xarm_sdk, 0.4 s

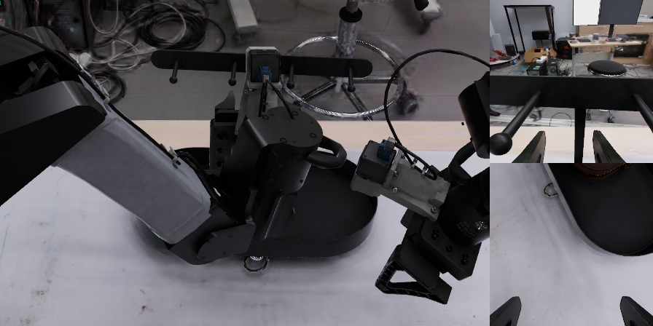R 214 -186 82, 17 45 -87, 92 -38 -2, 92. L 371 -20 142, 99 10 -10, 10 -100 -1, 45. Camera -250 -15 699, 68 0 -73, 5 -100 4
right.set_servo_cartesian([214.3, -186.0, 82.1, -179.0, -29.1, 66.9])
right.set_gripper_position(850)
left.set_servo_cartesian([370.8, -19.5, 142.0, -173.5, -84.3, -0.9])
left.set_gripper_position(412)

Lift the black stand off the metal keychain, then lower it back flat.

right.set_servo_cartesian([214.3, -186.2, 82.1, -179.0, -29.1, 66.9])
left.set_servo_cartesian([395.5, -25.7, 139.0, -173.5, -84.1, -3.4])
left.set_gripper_position(361)
